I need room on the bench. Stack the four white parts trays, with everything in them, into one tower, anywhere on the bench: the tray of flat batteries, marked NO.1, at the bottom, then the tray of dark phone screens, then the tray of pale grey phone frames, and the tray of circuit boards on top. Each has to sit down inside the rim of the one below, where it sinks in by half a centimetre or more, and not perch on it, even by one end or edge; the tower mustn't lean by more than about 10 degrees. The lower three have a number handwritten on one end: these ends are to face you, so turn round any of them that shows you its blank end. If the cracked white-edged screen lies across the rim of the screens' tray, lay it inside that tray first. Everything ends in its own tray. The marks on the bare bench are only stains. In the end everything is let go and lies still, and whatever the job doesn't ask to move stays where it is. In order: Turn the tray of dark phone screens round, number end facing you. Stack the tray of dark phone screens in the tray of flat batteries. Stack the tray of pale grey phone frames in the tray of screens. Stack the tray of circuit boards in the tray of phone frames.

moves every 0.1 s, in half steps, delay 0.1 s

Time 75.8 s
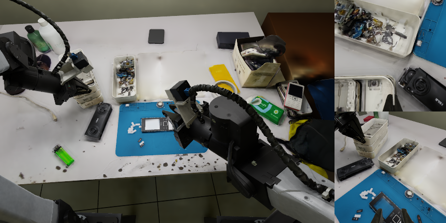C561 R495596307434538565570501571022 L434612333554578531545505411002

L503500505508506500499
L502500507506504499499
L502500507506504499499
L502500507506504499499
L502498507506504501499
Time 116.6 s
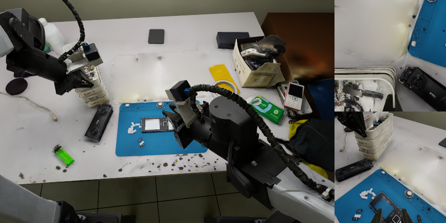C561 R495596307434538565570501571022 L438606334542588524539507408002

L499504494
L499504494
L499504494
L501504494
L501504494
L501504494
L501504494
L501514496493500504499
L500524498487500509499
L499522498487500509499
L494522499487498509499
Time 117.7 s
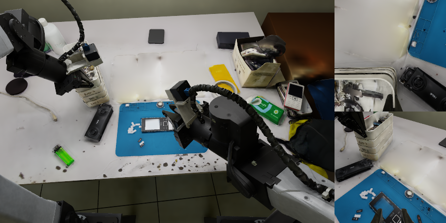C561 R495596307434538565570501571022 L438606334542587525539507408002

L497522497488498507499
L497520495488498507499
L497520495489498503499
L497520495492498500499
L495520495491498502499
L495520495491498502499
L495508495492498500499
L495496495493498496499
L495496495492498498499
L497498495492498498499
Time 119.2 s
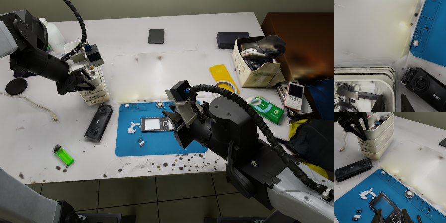C561 R495596307434538565570501571022 L438608335542588522539505408021

L501482494
L500478498
L498476500
L494462499
L491452496
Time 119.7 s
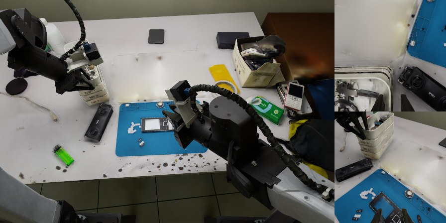C561 R495596307434538565570501571022 L438606334543588521539503408021

L485434494
L482422489
L476416480
L475420469
L467438449
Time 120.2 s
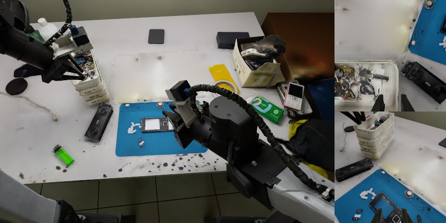C561 R495596307434538565570501571022 L434593334542588523541505409021

L465454440500504498500
L471466441
L477476449505506497500
L484486457505506497500
L489494462505506497500
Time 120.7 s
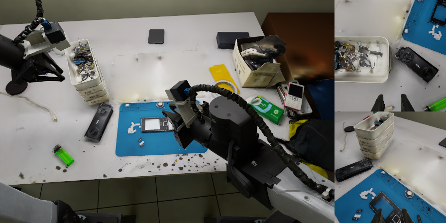C561 R495596307434538565570501571022 L426587327541588523541505409021

L494496466503506497500
L497498470503506497500
L498498475503504497500
L498498475503504495500
L498496475503502495500
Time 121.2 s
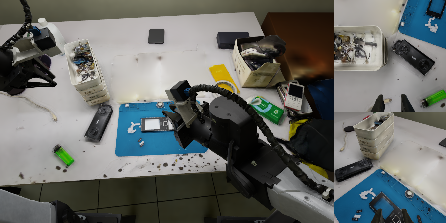C561 R495596307434538565570501571022 L423586322540589523540506409021

L497496477503502495500
L502496482503502495500
L508496485503504495500
L511498488501504494500
L511498490501502494500
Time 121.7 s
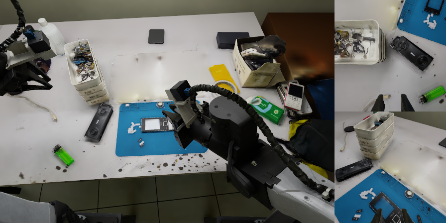C561 R495596307434538565570501571022 L421586320540589524540507408021

L511498490
L509498490
L508498492
L505496497
hold
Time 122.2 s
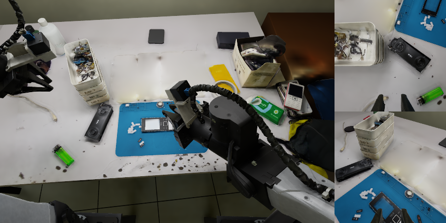C561 R495596307434538565570501571022 L422586319542588524539506408021

hold
hold
hold
hold
hold
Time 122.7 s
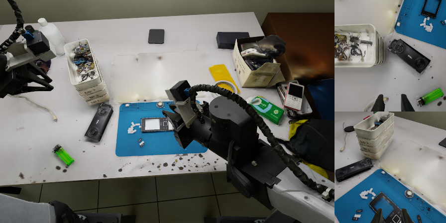C561 R495596307434538565570501571022 L423586319543587524539506408021

hold
hold
hold
hold
hold
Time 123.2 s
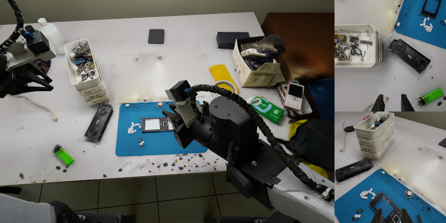C561 R495596307434538565570501571022 L423586319543587524539506408021

hold
hold
hold
hold
hold
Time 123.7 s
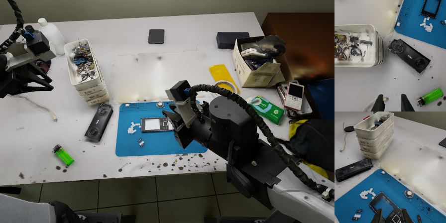C561 R495596307434538565570501571022 L423586319543587524539506408021

done
